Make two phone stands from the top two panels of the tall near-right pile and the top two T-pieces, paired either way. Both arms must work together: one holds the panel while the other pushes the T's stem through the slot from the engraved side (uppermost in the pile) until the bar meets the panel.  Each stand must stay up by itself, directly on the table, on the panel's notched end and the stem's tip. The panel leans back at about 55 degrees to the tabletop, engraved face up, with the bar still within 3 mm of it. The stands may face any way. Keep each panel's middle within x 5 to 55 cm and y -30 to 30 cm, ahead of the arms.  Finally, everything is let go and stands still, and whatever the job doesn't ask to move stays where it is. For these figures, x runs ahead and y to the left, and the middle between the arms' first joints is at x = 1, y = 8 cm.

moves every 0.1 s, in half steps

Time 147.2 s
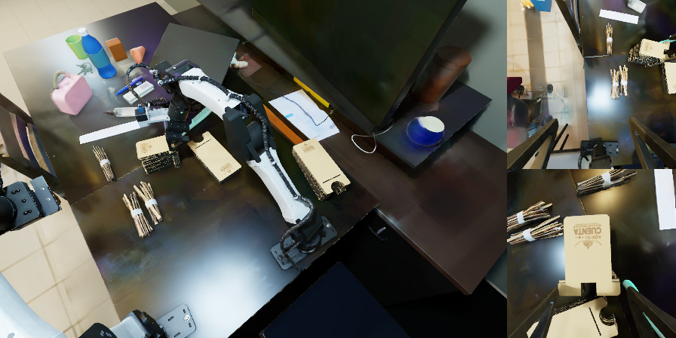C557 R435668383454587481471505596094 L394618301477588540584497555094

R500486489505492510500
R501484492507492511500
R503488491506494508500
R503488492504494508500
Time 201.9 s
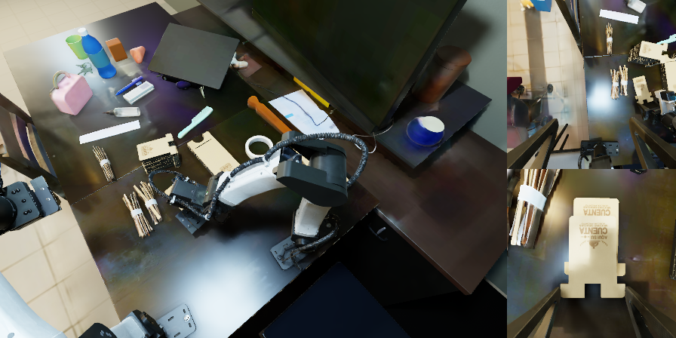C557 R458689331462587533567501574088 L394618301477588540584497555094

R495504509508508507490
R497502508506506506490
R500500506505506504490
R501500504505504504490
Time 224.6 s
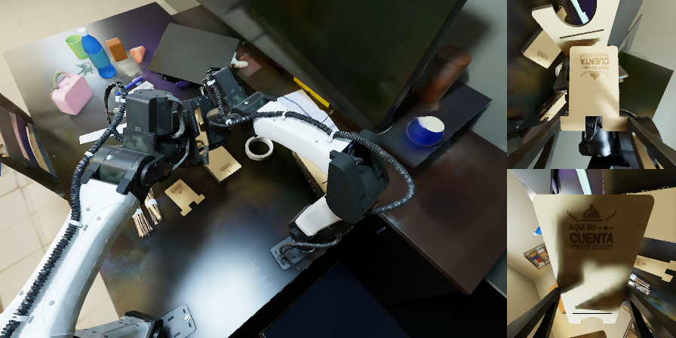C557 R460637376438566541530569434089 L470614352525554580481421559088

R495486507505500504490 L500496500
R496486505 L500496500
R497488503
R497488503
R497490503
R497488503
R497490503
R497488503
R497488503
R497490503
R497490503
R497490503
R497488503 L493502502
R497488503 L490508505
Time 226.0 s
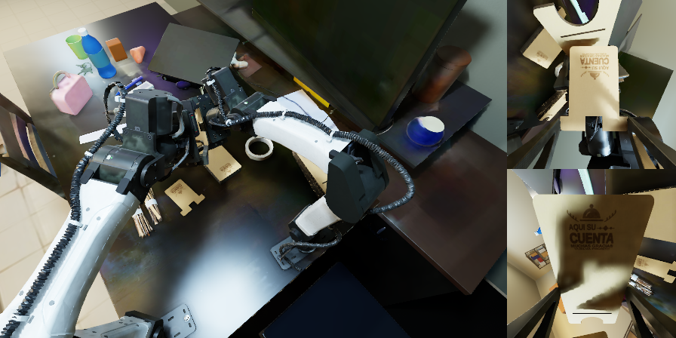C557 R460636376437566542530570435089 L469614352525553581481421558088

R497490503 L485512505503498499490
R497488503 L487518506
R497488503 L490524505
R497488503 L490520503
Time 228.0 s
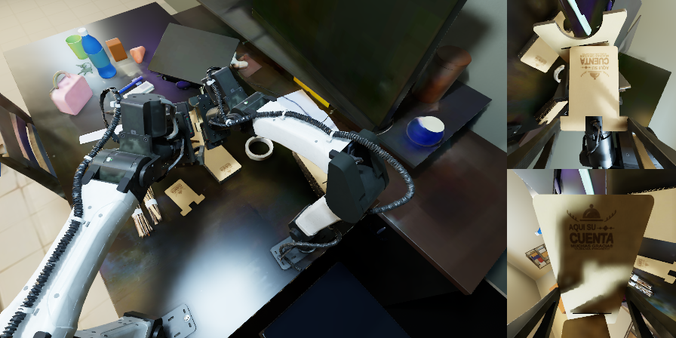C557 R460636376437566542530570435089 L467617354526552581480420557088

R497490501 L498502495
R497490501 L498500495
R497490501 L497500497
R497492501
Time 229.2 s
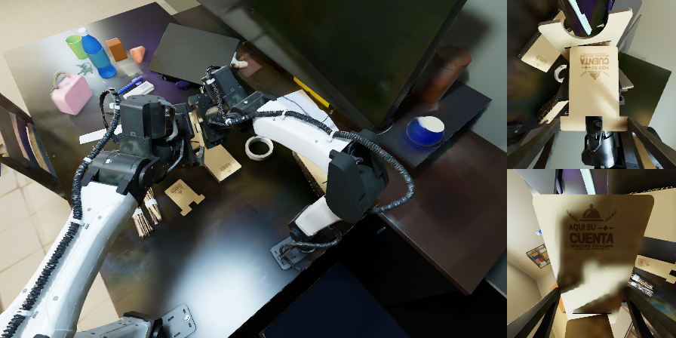C557 R459636376437565543529571435089 L467618354526552581480420557088

L496508499
L496506501
L495506502
L495506502
L495506502
L495506502
L495506502
L495506502
L495506502
L495506502
L496506501
L496504501
R498498499 L496506501
L495508502
R497498497 L495508502
R497498497 L493508502
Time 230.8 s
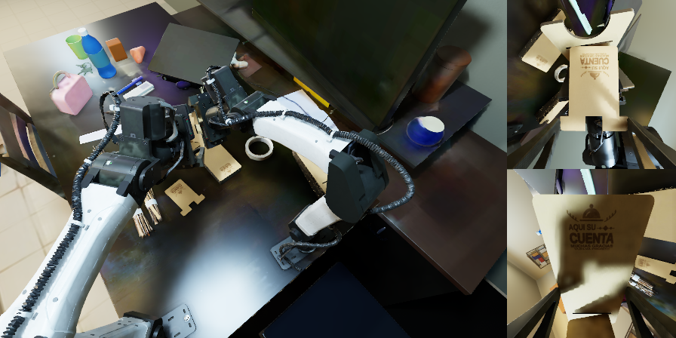C557 R460636377437565543529571435089 L467618354527552581480420557088

R497498497 L493508502
R496498494 L493510502
R494498494 L493510502
R492498493 L494510500
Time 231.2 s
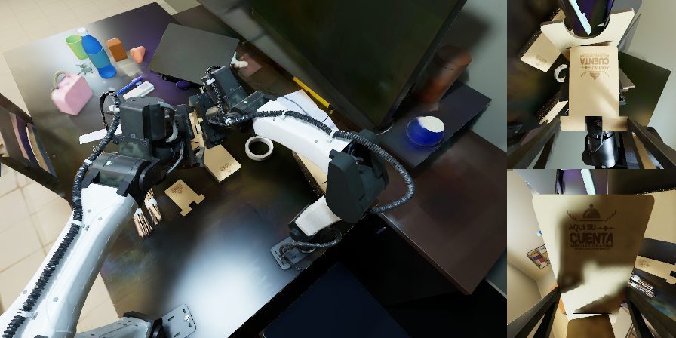C557 R460636377438565543529571436089 L467618354527551582480420557088

R493498491 L494508500
R493498491 L494508500
R493498491 L494508500
R493498491 L494508500
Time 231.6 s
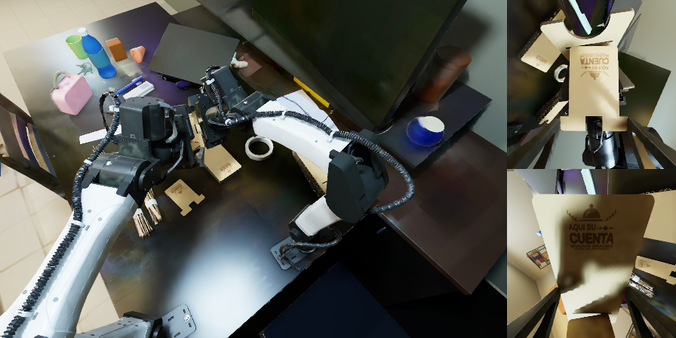C557 R459636377438565544529571436089 L467618354527551582480420557088

R494498492 L494508500
R494498492 L494508500
R496498494 L496508501
R496498494 L496508501
R496498492 L496508501
R496500492 L496508501
R496500494 L496508501
R496500494 L496508501
R496500492 L496508501
R496500492 L497508501
R496500492 L498508499
R498500495 L498508499
R496500492 L497508501
R496500492 L496508501
R496500492 L496510501
R494500492 L496510501
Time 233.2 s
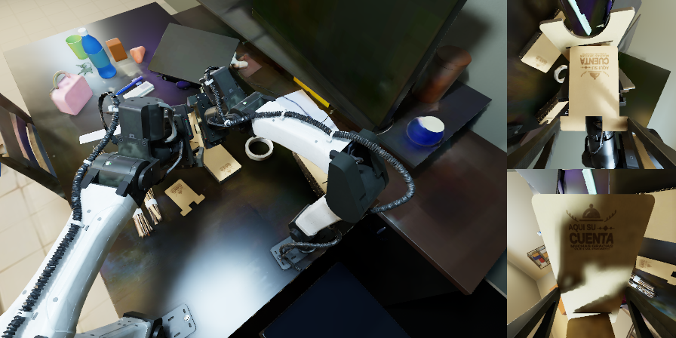C557 R459635377438565544529571436089 L466618354527551582480420557088

R495500490 L496510501
R495500490 L496510501
R493500489 L497510501
R493500489 L497510501
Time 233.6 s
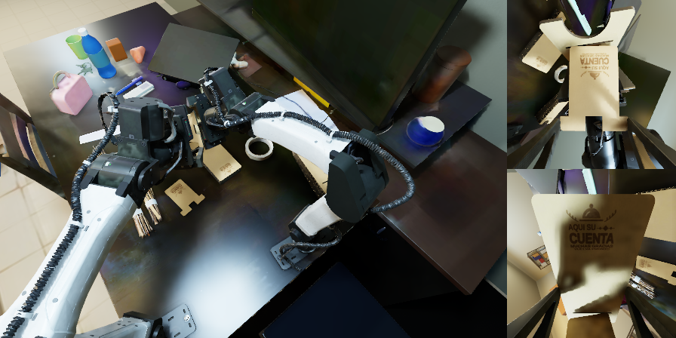C557 R459635376438565545529571436089 L466618354526551582480420557088

R495500490 L497510503
R494500492 L497510501
L508500501
L508498501
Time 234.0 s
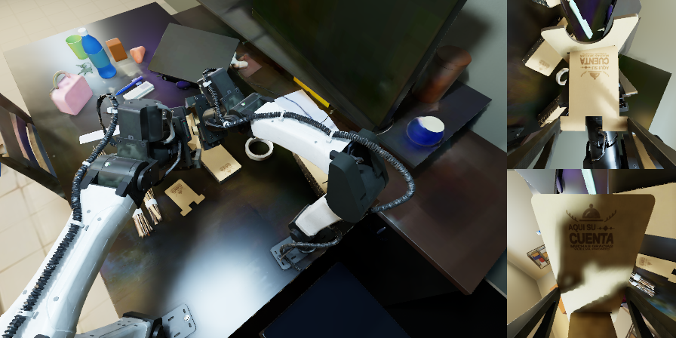C557 R458635375438565543529571436089 L465620354525552581481420557088

L508498501
L508498501
L508498501
L508498501
L508498501
L508498501
L508498503
L508498503
L508498503
L506504494
L505508487499502496490
L502510484
L504510484
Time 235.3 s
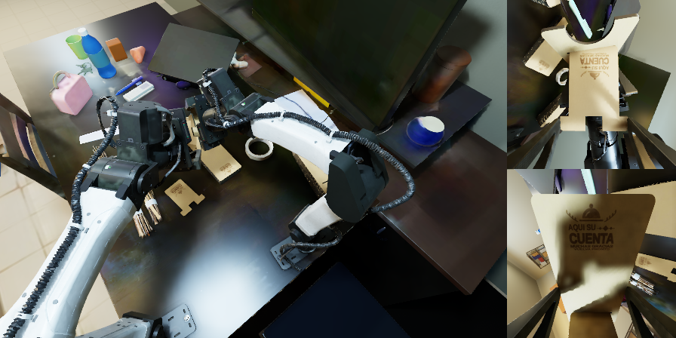C557 R458635375437565542529571435089 L464620353525552582480420557088

L505510487
L503506491
R503498503 L507500492500504494490
R502498505 L504498495500504494490
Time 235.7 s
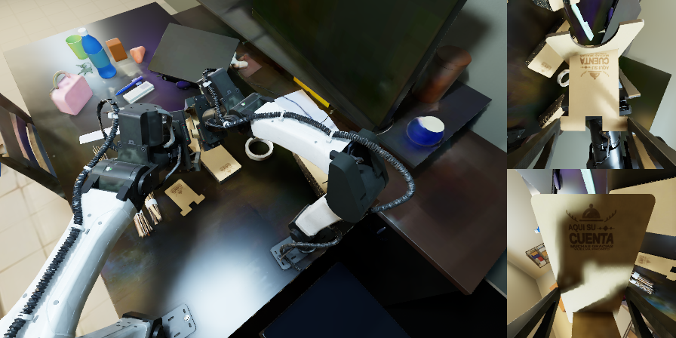C557 R458636374436565541530570435089 L464622353524552582480420557088

R502498505 L501496498500504494490
R504498506 L499496502498504493490
R504498506503504499490 L498496506498504493490
R506500506503506497490 L501494504498504493490
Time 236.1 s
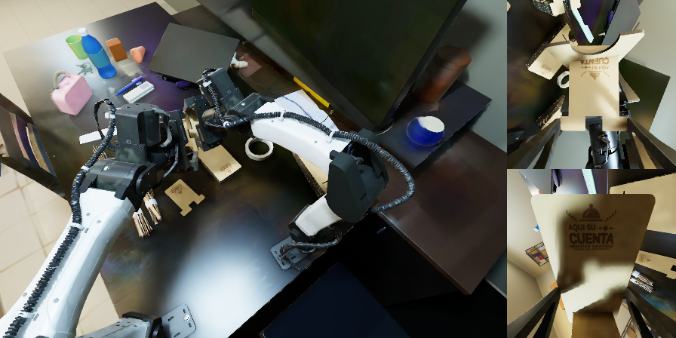C557 R457635374435565540530570435089 L462622353523553582479421557088

R507500509503506497490 L506492502498504493490
R507500509503506497490 L509490499500506494490
R507500509503506497490 L511488500500506494490
R507500509503506497490 L511488500500506494490
R507500509503506497490 L511488500500506494490
R507500509503506499490 L511488500500506494490
R506500506503506499490 L511488500500506494490
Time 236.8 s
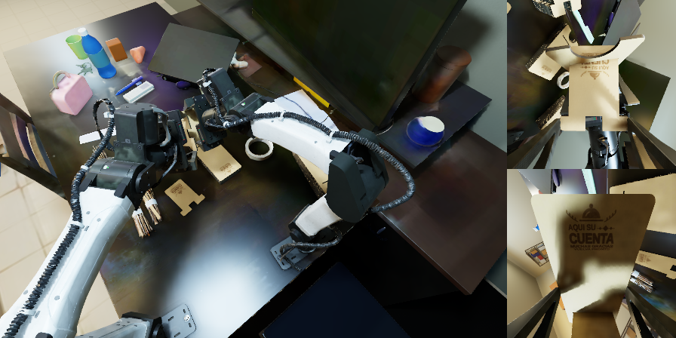C557 R457635374435565540530570435089 L461623354523553582479421557088

R506500506503506499490 L511488498500506494490
R506500506503506499490 L511490498500504494490
R504500506 L510490497
R504500506 L510490497
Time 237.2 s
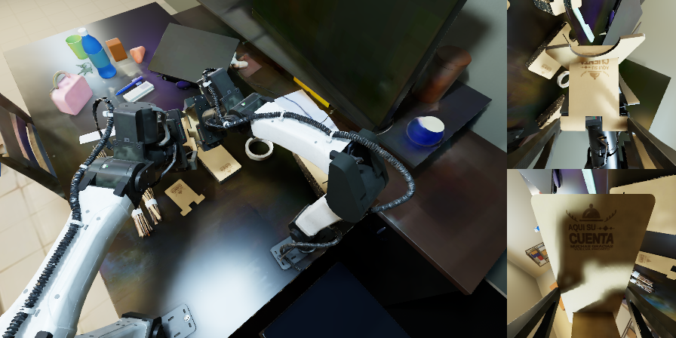C557 R457635374436565541530570435089 L462622354524553581478421558088

R504500506 L510490497
R504500506 L510492497
R504500506 L509492499
R504500506 L507492498
R503500503 L507492498
R503500503 L507494498
L507494498
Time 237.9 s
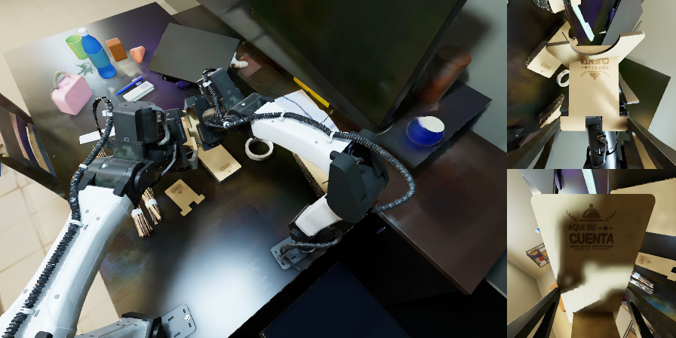C557 R457635374436565542529571436089 L462622354525553581478421558088

L505494498
L505494498
L505494498
L505494498
L505496498
L505496498
L505498498
L505498498
L503498497
L503498497
L503498497
L503498497
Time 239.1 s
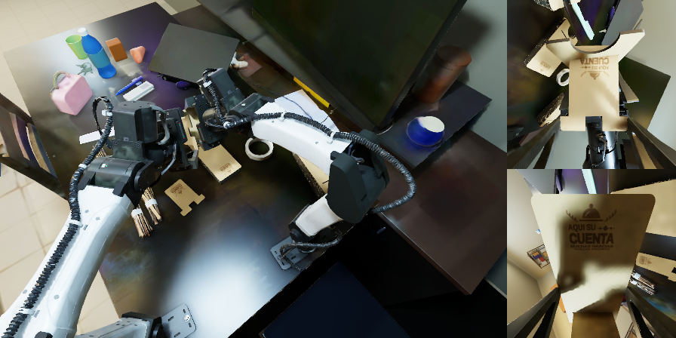C557 R458635375437565543529571436089 L462621354526552581478421558088

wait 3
L494502504497500497490
L485504512494498494490
L474512518492498493490
L466524524490496492490
R501504496 L463532525490496492490
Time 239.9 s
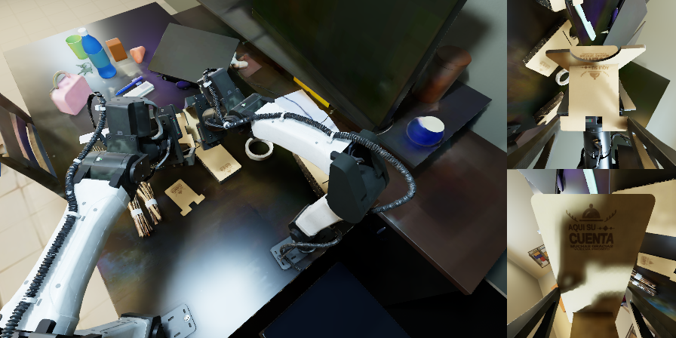C557 R458635375437564543528571436089 L459622356528554580473425560088

R501504496 L464534523491496495490
L461538526493498495490
L458540529494498498490
L458542529
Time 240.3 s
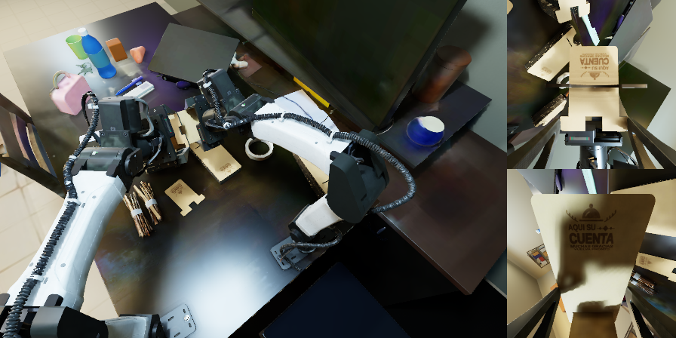C557 R458635375437564543529571436089 L454627360528556578469429563088

L460540528
L468532523
L472528520504502506490
L477524517504502506490
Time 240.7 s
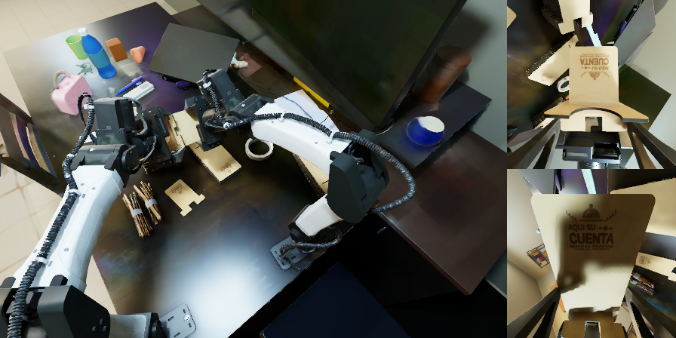C557 R457635374437564543529571436089 L450631362529557577467431564088

L479522516506502508490
L485518514506502508490
L488516510506502508490
L491510507506502508490
L495508507506502508490
L495508507506502508490
L494508506506502508490
L494508506506502508490
L494508506506502508490
L494508506506502508490
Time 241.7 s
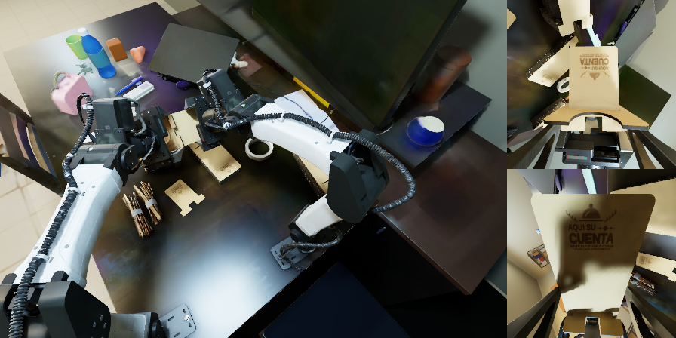C557 R458635375437564543529571436089 L449631362529557577467431564088

L494508506506502508490
L494508506506500508490
L494506504504500506490
L497504503
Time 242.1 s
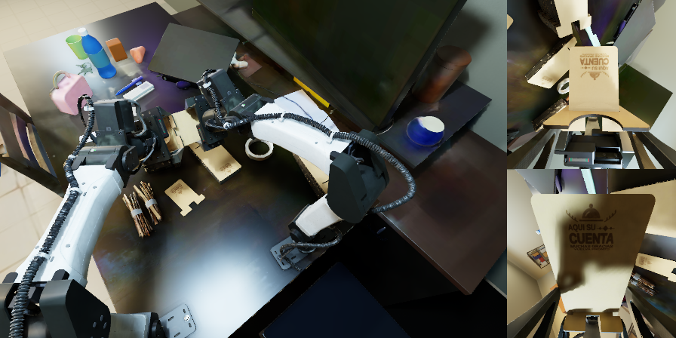C557 R458636375437565543529571436089 L449632363529557577469429564088

L497502503
L497502503
L497502503
L497502503
L497502503
L497502503
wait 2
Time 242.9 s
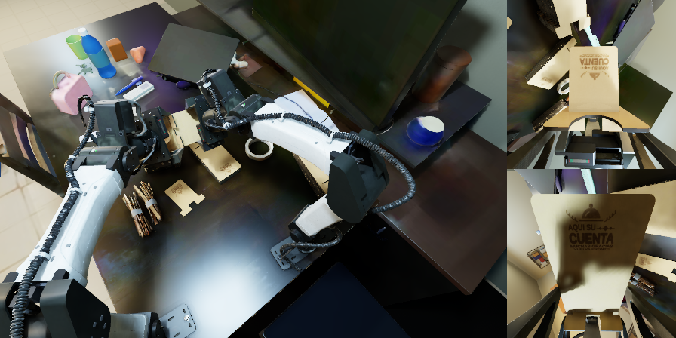C557 R458636375437565543529571436089 L449632363529556577470429563088

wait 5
L497502501
L496504501
L495506502
L494508504
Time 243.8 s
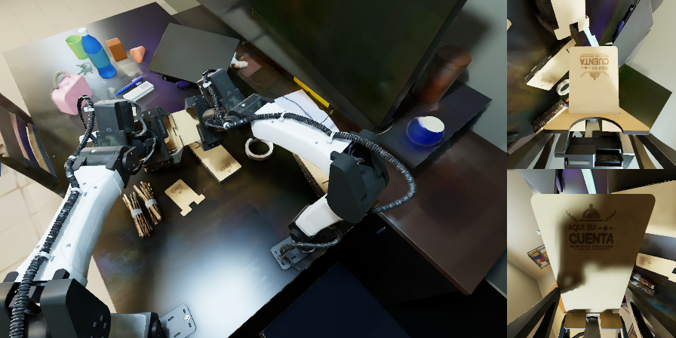C557 R458635375437565543529571436089 L449632363529556578470428563088

L495506502
L495506502
L495506502
L495506502
L497506503
L497504501
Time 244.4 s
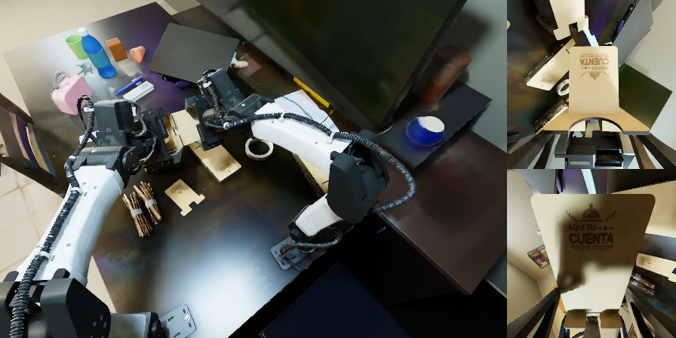C557 R458635375437565544528571436089 L449632363529556578471428563088

L496504501
L496504501
L496504501
L497504501
L496504501
L496504501
L497504501
L497504501
L496504501
L496504501498498499514
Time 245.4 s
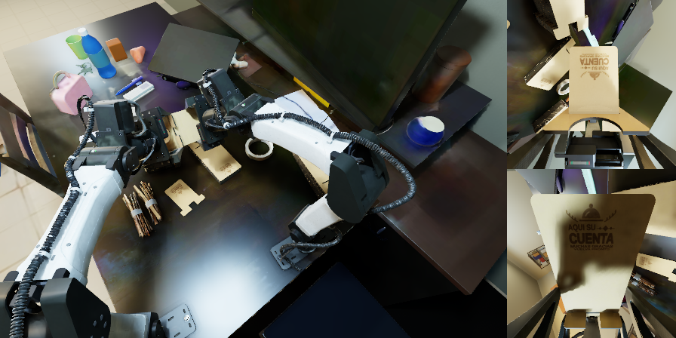C557 R458635375437565544528571436089 L449632363529556578471428563088

L496504501498498499507
L496504501498498499505
hold
R503500503
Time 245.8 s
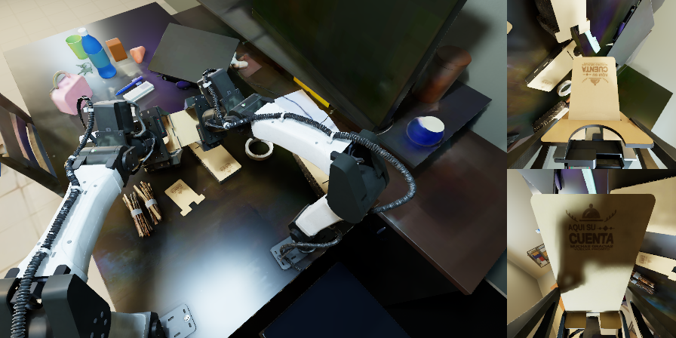C557 R457635374436564542529571435089 L448634364529556577470429563093

R503500503 L503496499
R503502503 L503496499
R501502503 L503496499
R501502503 L492484480
R502502505 L484474462
R502502505 L477474447497504509500
R502502505 L477476434493510519500
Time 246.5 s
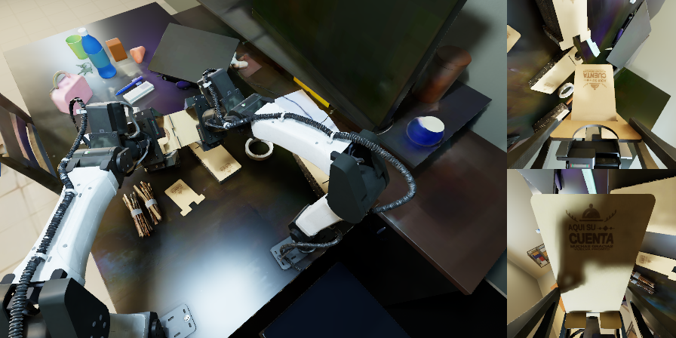C557 R457635374436564542529571435089 L444633362526558577470429563093

R513498498513492492490 L481478427489516526500
R527496495524482485490 L484482426485520529500
R538492495536476481490 L483484424482520532500
R545494493542472479490 L480484420482520532500
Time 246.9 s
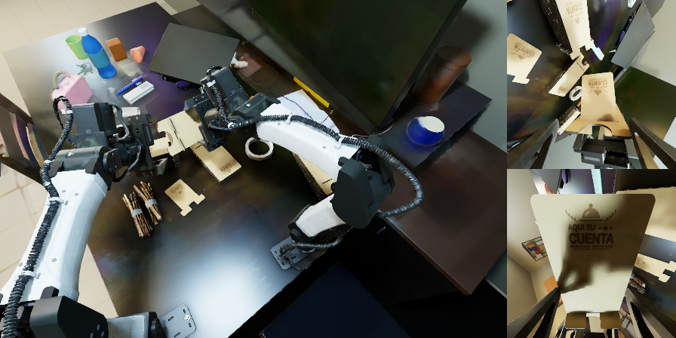C557 R460632372434562543537576446089 L441632355524565572485429569093

R549506494543470475490 L478488420482520534500
R548518492540468472490 L478484420481518536500
R546528489539466469490 L478478424485518537500
R545534486537464467490 L480474427487520536500
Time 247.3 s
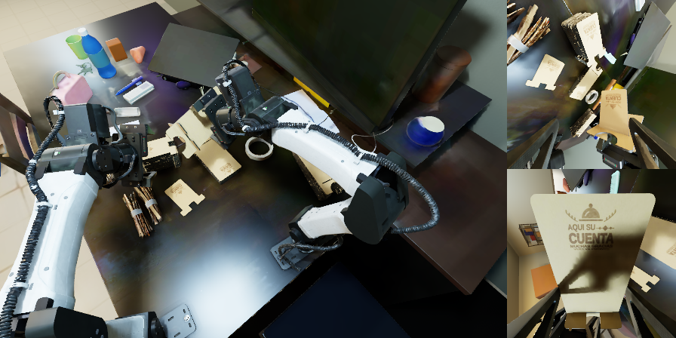C557 R466628370433558546549582470089 L437634346519575564501435576093

R546532485537464467490 L481480429487518536500
R546530485539464467490 L483486434487518536500
R544528484539464467490 L489492441487518536500
R544530484537464467490 L494496447487518536500
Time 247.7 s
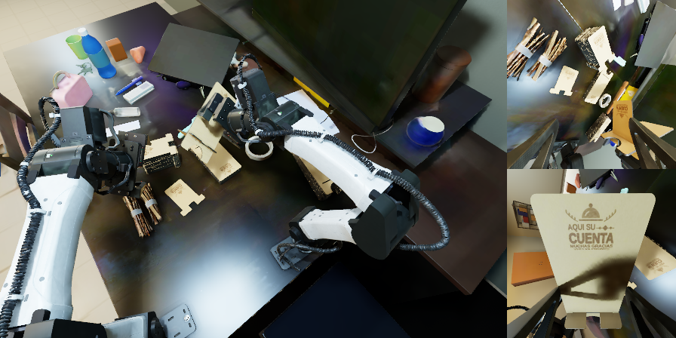C557 R473627367431555547561579495089 L433636340511581557516442580093

R542530483537462467490 L504506455487518536500
R542532483537462467490 L510516459485520537500
R543534481537462467490 L521534465483520536500
R541534481537462467490 L522550469481516536500
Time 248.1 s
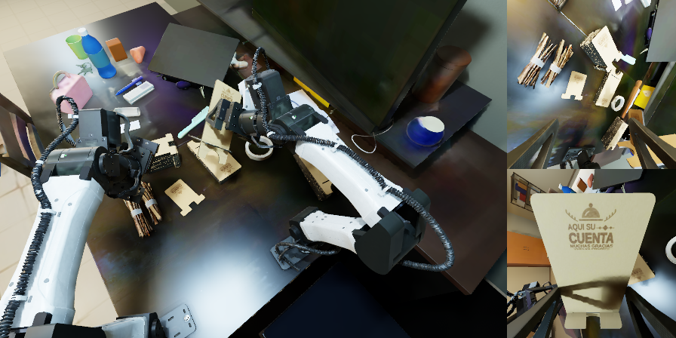C557 R479626365430554548568570521089 L436640338503586552533450580093

R541536481537462469490 L523558476481514536500
R541538481535462468490 L521558488485514537500
R538544482535460468490 L518558498487514538500
R537548479535460468490 L518564504487514538500
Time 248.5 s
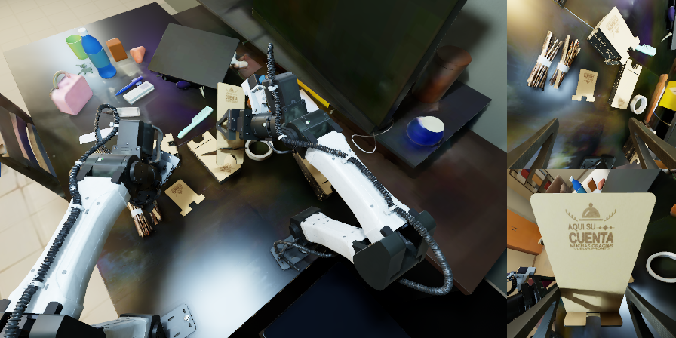C557 R486626362429552547570555545089 L441650336493590544547464580093

R535558479535460468490 L517564506487512538500
R536562477534460470490 L517562506487512538500
R535576479536458470490 L516560508488512538500
R533588478536458470490 L517562506488512538500
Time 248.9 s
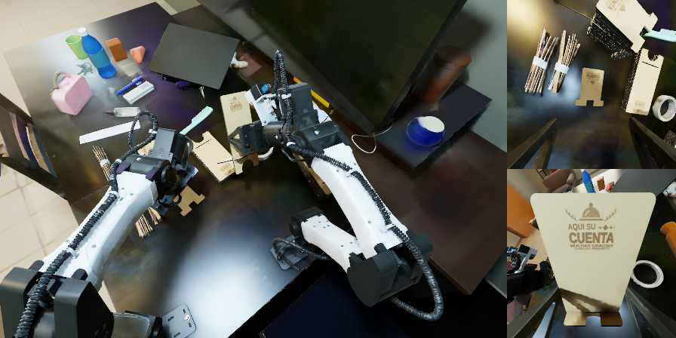C557 R493633360428552546567535565089 L446660337482591539558478578093

R532616477535458472490 L520570505487512538500
R530632477535456472490 L521574506487512538500
R528640480539456474490 L516566504490510533500
R524634485544454478490 L511554500492506527500
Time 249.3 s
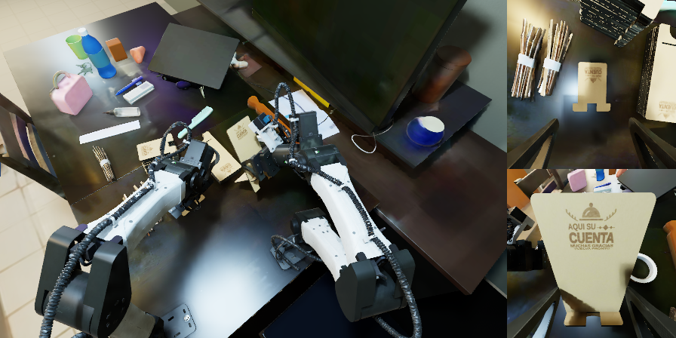C557 R500653355428556542559517579089 L451673339472590534566492575093

R524606485537464486490 L504536499496504522500
R524578485528474493490 L502526501498502518500
R518550485520480499490 L499522496496502516500
R514542484513484500490 L498518493495500513500
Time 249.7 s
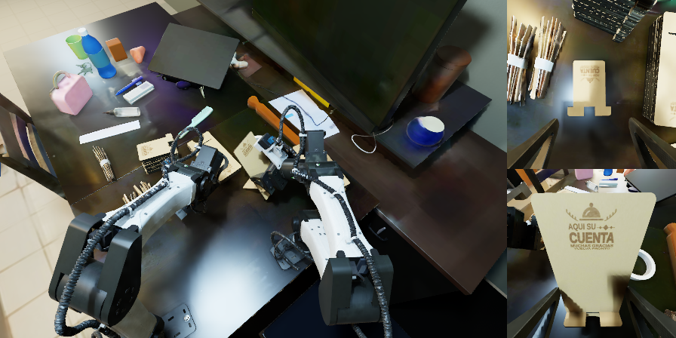C557 R506664354428554542552503585089 L453677340468588535568496573093

R509540482504486501490 L495512490494500511500
R505538480499490502490 L494506487494498511500
R499534480497490503490 L494502487495498509500
R497532480493492502490 L494502487495498509500
